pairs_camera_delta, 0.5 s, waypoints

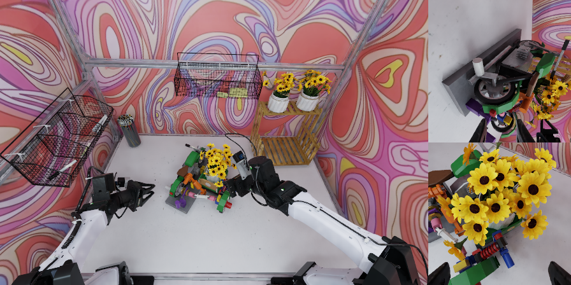R 83 136 734, -46 -4 89, 82 -40 41, 93. L -252 189 757, 57 -8 81, 28 -92 -29, 27. Camera 818, 2 -70 -72

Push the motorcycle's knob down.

R: position x=+0 y=+0 z=+0 rotation rx=+0.0 ry=+0.0 rz=+0.1 grip=+1 | L: position x=+6 y=+19 z=-16 rotation rx=-4.1 ry=+0.7 rz=+0.0 grip=+1
